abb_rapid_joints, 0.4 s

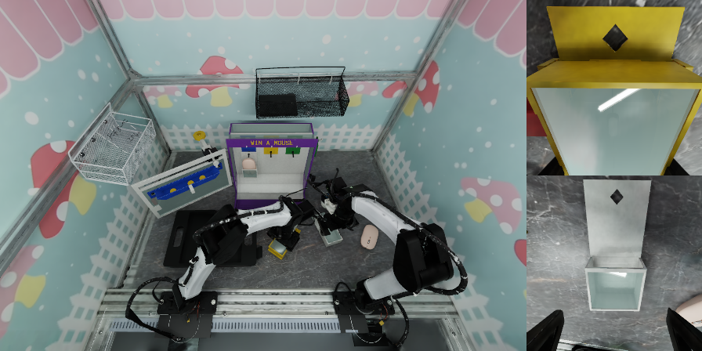R joints 16 87 59 -62 0 -2, 242 -235 78, -1 1 -100, 31 -95 -1, 91. L joints -58 125 95 -64 2 -20, 207 -32 23, -6 4 -100, -60 -80 0, 65. Camera -126 37 881, 62 1 -78, 0 -100 -1
T_ROB_R: MoveAbsJ [16.2,87.2,59.5,-62.4,-0.3,-2.1], vmax, fine, tool0;
T_ROB_R: g_MoveTo 91.5;
T_ROB_L: MoveAbsJ [-58.4,124.7,95.1,-64.3,1.8,-20.4], vmax, fine, tool0;
T_ROB_L: g_MoveTo 65.5;

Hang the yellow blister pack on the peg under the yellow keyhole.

T_ROB_R: g_MoveTo 91.6;
T_ROB_L: MoveAbsJ [-58.3,121.2,99.6,-71.1,0.8,-21.1], vmax, fine, tool0;
T_ROB_L: g_MoveTo 49.6;
